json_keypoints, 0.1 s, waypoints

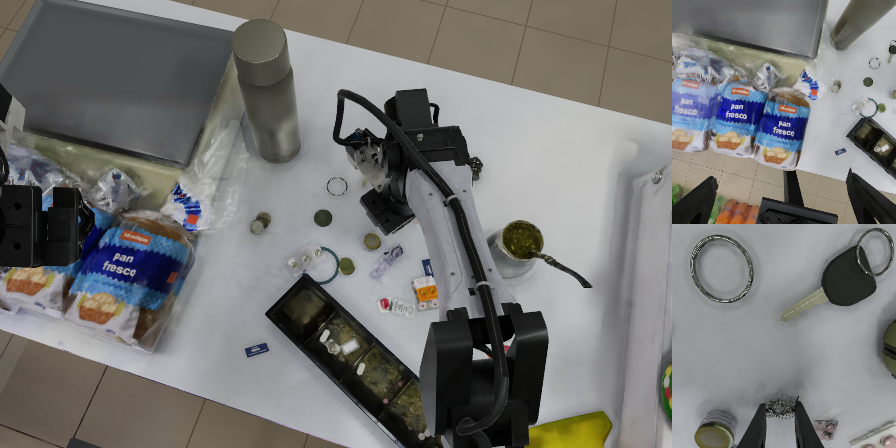R 484 13 17, 10 13 -99, 82 -58 0, 18. L 254 323 309, 42 9 -90, 25 -97 2, 92. Camera 153 -4 782, 35 11 -93, 30 -96 0
{"right": {"points": [472.2, -3.1, 135.3, 467.9, 24.2, 16.9, 499.3, 1.9, 16.9]}, "left": {"points": [204.1, 311.7, 417.1, 268.3, 268.7, 309.6, 240.3, 376.9, 307.7]}}

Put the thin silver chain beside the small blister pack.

{"right": {"points": [476.1, -9.2, 138.6, 476.1, 20.3, 21.2, 502.3, 1.3, 20.9]}, "left": {"points": [203.9, 311.4, 417.4, 268.3, 268.5, 309.9, 240.1, 376.7, 308.1]}}
